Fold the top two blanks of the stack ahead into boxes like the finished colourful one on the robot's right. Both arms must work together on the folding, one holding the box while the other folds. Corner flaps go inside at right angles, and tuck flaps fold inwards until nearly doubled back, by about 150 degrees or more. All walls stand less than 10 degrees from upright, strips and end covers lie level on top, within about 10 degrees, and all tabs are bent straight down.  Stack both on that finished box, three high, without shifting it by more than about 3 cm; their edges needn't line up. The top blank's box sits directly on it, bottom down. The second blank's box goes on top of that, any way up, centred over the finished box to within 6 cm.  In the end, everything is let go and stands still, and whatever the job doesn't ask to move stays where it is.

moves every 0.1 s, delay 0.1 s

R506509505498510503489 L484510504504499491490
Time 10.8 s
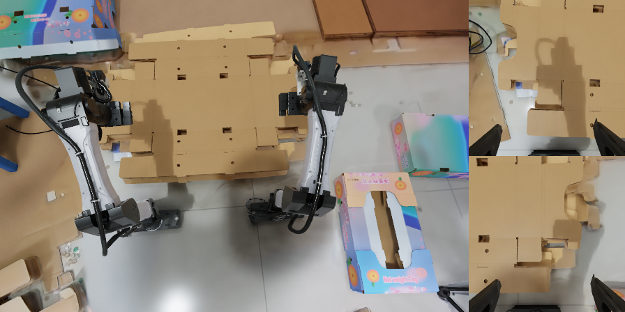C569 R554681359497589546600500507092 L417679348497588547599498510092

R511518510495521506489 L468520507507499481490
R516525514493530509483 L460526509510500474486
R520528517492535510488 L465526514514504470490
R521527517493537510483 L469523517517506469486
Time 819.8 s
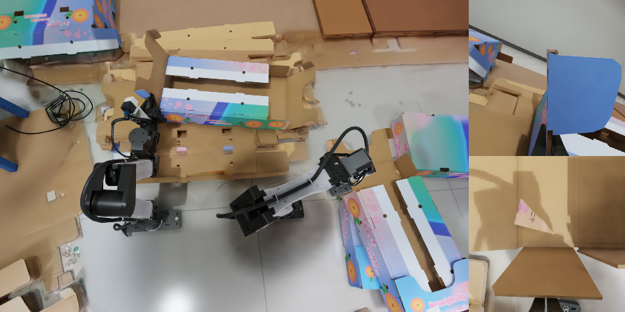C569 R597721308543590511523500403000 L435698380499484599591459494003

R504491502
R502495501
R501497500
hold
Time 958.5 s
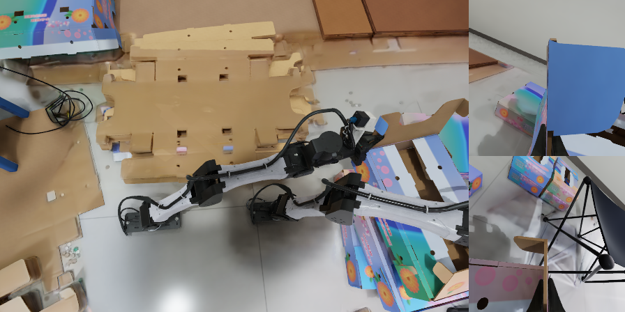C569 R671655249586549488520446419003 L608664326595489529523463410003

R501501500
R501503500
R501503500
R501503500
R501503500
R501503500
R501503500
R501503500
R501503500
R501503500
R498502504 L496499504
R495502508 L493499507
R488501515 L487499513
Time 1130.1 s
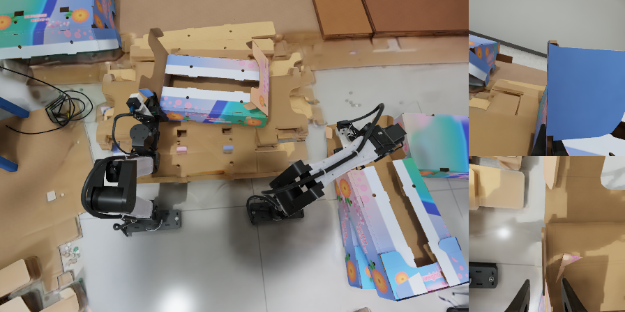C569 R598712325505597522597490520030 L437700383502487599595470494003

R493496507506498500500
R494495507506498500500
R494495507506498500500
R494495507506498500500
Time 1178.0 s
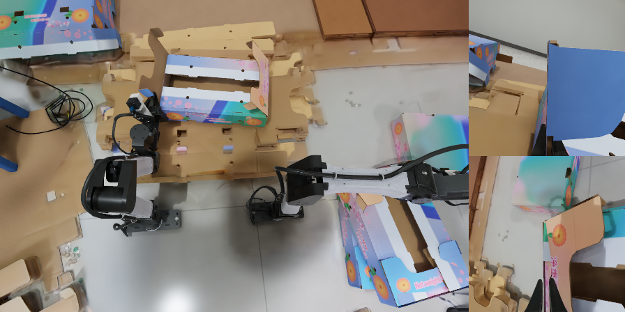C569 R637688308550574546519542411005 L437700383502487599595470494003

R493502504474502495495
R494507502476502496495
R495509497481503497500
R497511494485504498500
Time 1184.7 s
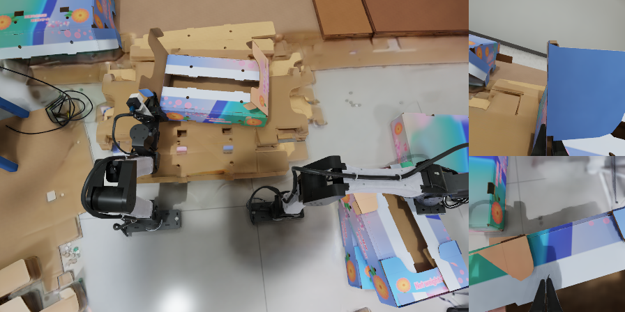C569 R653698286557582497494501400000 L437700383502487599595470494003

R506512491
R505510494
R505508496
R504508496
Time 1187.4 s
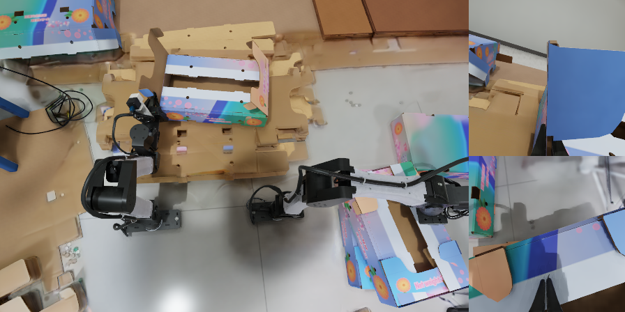C569 R656703280558582496491501400000 L437700383502487599595470494003

R494517499500501503500
R494516498500501503500
R493515497500501503500
R493513496500501503500
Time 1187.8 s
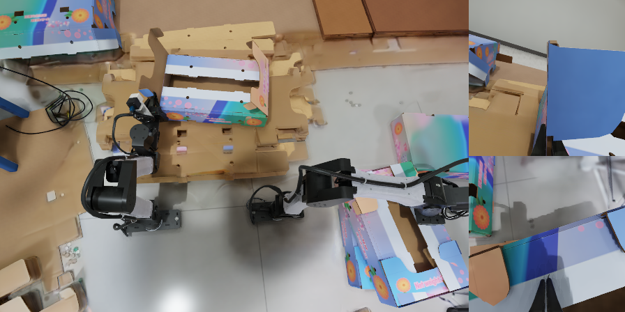C569 R656705280557582496491501400000 L437700383502487599595470494003

R493513496500501503500
R493512496
R493512497
R493512497
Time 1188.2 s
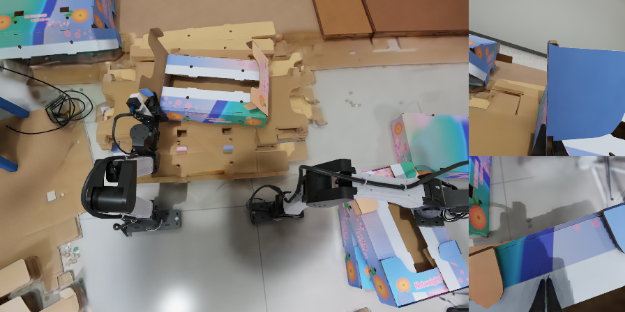C569 R656705279557582495489501401000 L437700383502487599595470494003

R493511497
R493510498
R493510500
R494509501
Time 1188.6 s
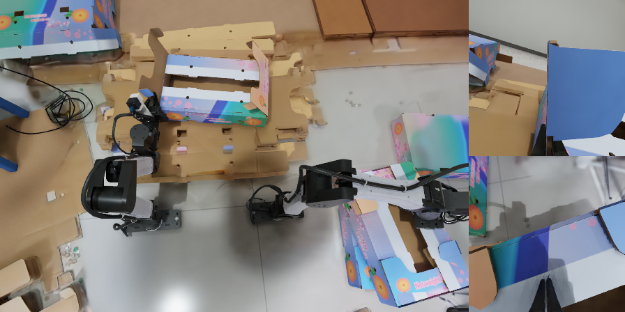C569 R656706278557582494489501401000 L437700383502487599595470494003

R494509501
R495505501
R496503500
R498500500
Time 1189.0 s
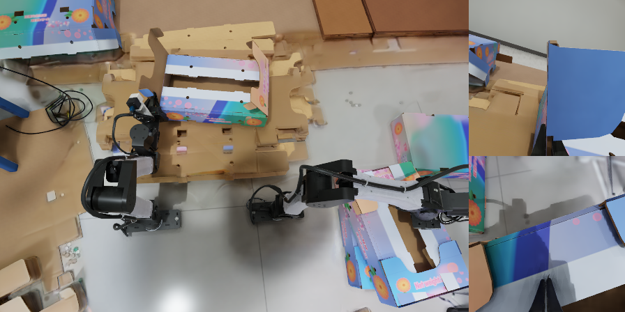C569 R655709278555584495490501401000 L437700383502487599595470494003

R499498500
R500496500
R499496500
R500496500
R500497500
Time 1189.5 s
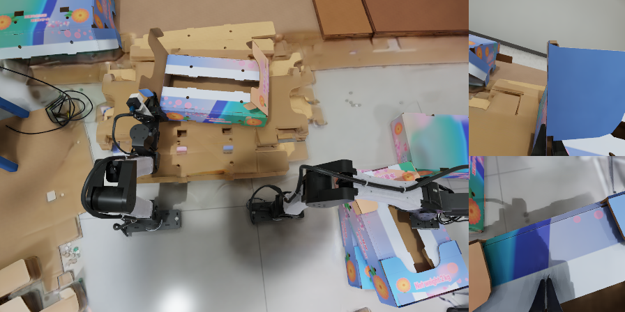C569 R654709278555584495490501401000 L437700383502487599595470494003

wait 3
R500495500
R500491500
R498468503500499500500
R497445506499498499500
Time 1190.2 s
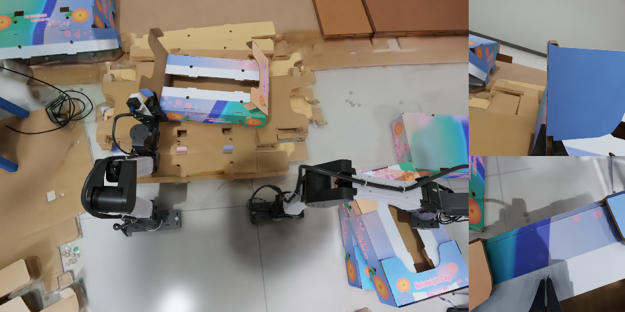C569 R653708278553585495490501401000 L437700383502487599595470494003

R505443518498495495514
R507460530497492495506
R504478540496490499500
R503487530496493500500
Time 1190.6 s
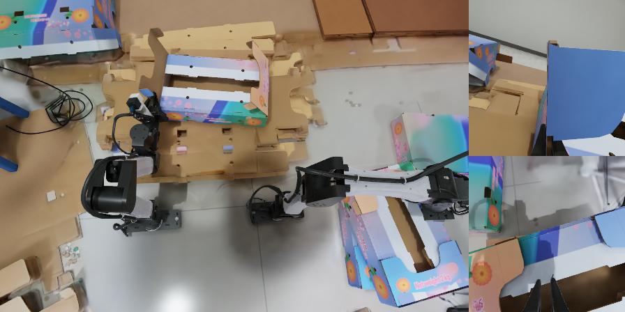C569 R653692284556583498496501400005 L437700383502487599595470494003

R504488528495493499505
R503491531495493500505
R504489539494491499500
R505492529495493499500
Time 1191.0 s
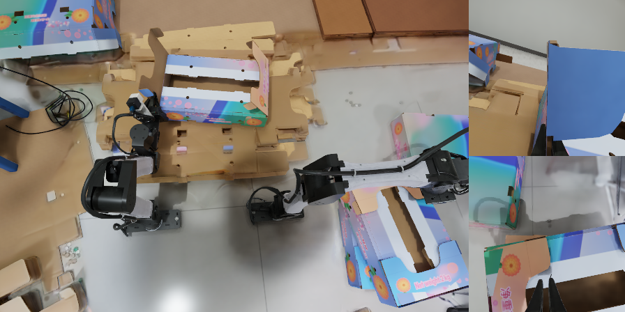C569 R652687295559581502506498400004 L437700383502487599595470494003

R503496528495494500500
R501497531494493501500
R500495540494491500500
R502497530495494500500
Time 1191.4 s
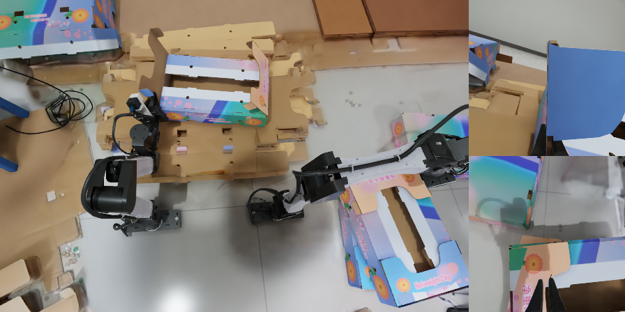C569 R652683307561579505516494401004 L437700383502487599595470494003

R499498528495494500505
R495498531494493500505
R492496539494491499500
R495497529495494499500
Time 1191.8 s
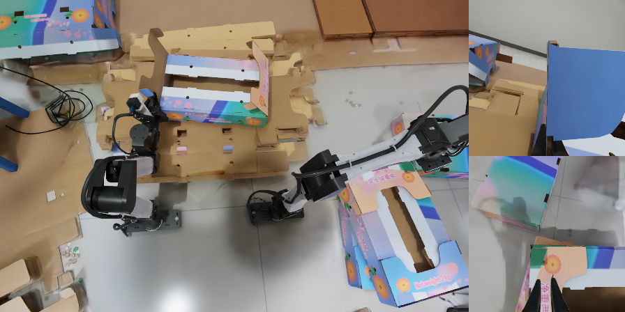C569 R649681318561578509526490404008 L437700383502487599595470494003

R495496528495494499500
R494495531494493499500
R492493539494491498500
R496498530495494499500
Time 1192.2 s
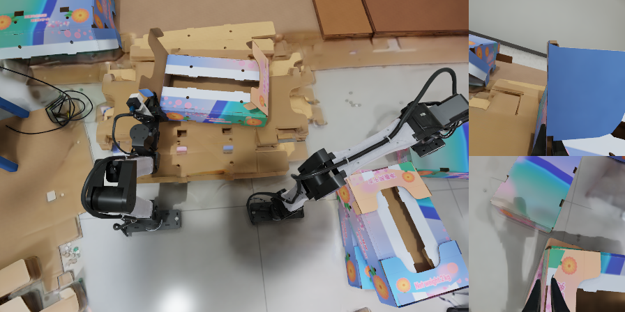C569 R645678329563577513535487407008 L437700383502487599595470494003

R495499529494494499500
R493499532494493499500
R490497539494491498500
R494499529495494498500
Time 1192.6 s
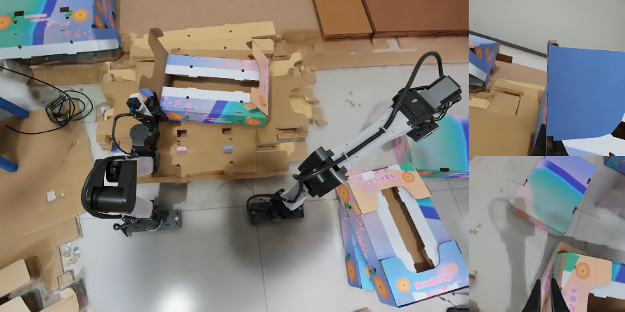C569 R641675340563576517544483412008 L437700383502487599595470494003

R491500527495494498506
R486500529494493497506
R481498536494491497500
R486499527495494497500
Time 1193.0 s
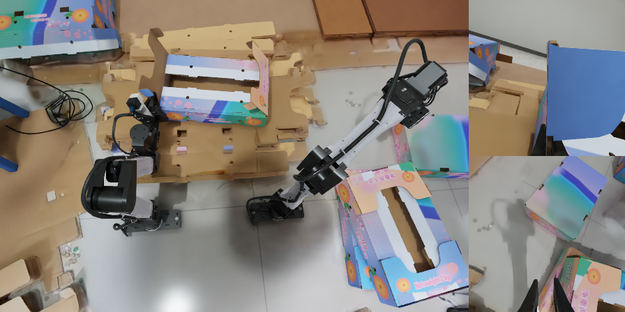C569 R636674349563574521552480417014 L437700383502487599595470494003

R487498526495494497500
R484499528495494496500
R479498535495492496500
R485500527495494497500
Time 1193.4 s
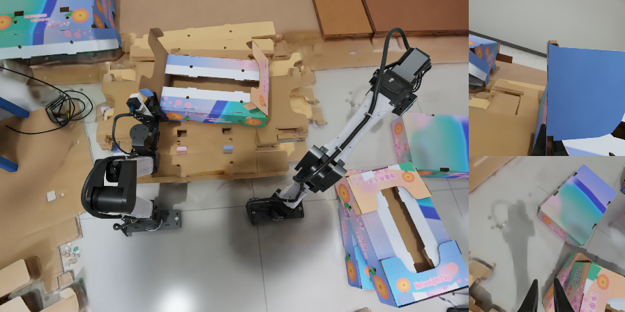C569 R629672359564572526559476423014 L437700383502487599595470494003

R486499526496494496505
R484500528495494496505
R478500535495491496500
R485501528495494497500
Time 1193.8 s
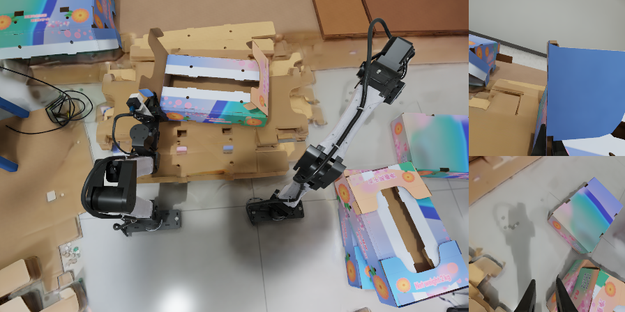C569 R621670368564570532565473429018 L437700383502487599595470494003

R483502525495494496500
R479501526495494495500
R472500531496491495500
R481501524496494496500
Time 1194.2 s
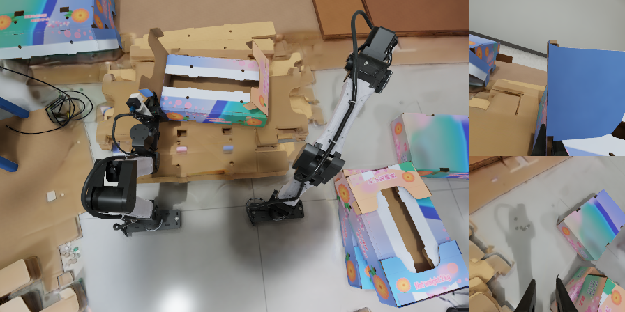C569 R613669376563569537571469437018 L437700383502487599595470494003

R480501522497494495505
R476501524497494495505
R468502527497492494500
R477503521497494495500
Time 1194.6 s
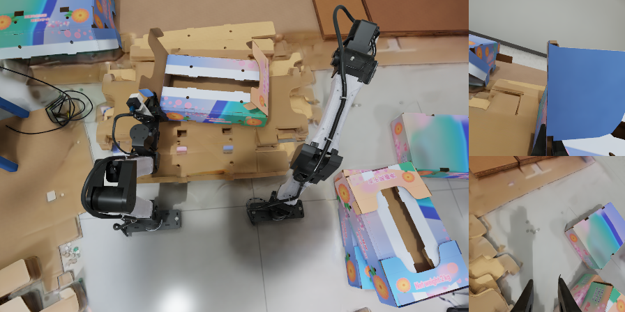C569 R604668383561567542576466444023 L437700383502487599595470494003

R477503520497495495500
R474504521496494495500
R467504527496492494500
R477504522497494495500
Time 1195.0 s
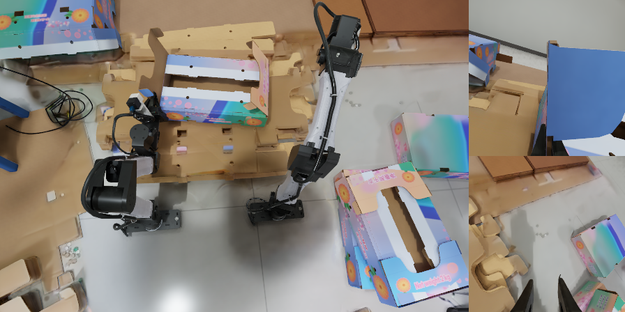C569 R594667389559565548579463452023 L437700383502487599595470494003

R477503522498495494505
R473501523498494494505
R465502526498492494500
R474504522498494495500
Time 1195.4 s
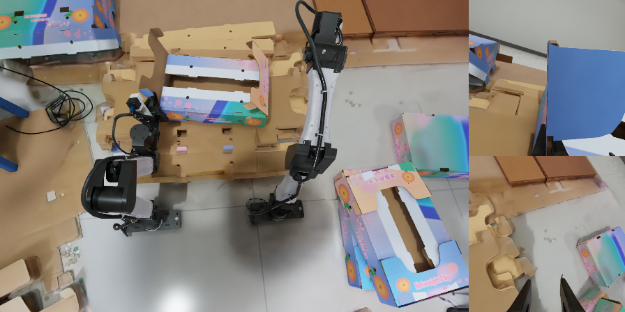C569 R583666395557562553582459460027 L437700383502487599595470494003

R474504518498495494500
R470504517499494494500
R461505519499492493500
R471509515498495494500
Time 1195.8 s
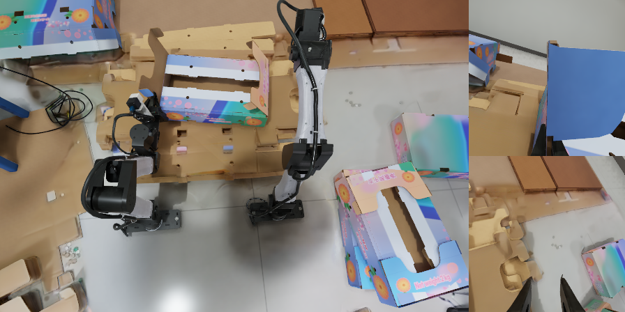C569 R573665400554559560584457467027 L437700383502487599595470494003

R471513512497495494500
R469513513497494494500
R461513513497492493500
R470511511497495494500
